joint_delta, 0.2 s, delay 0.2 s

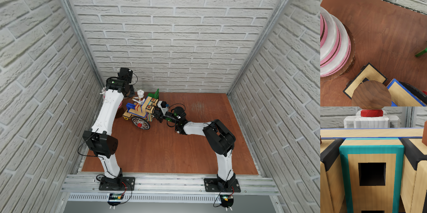R joints 39 118 68 54 -29 1, 395 115 199, 37 93 4, 93 -37 0, 31. L joints -10 105 121 -71 -18 -24, 446 276 297, 58 20 -79, 34 -94 1, 21. Camera -115 67 889, 62 0 -79, 1 -100 1

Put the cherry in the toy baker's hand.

R500500500500500500469 L511517476520520506495
